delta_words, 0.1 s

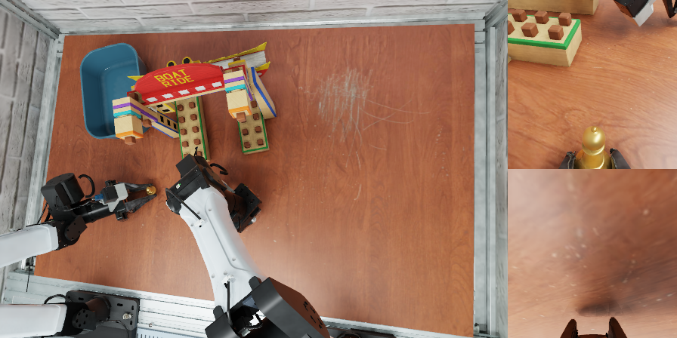R -118 676 -47, 25 94 -23, 66 0 75, 24. L -388 680 13, 84 41 35, 38 1 -93, 23. Camera 696, -16 98 10, 99 17 0

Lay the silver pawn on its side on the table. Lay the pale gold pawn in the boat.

R right 1 down 6 near 3 tipnear 1 tipright 1 close 24 L down 4 near 2 tipnear 1 close 23
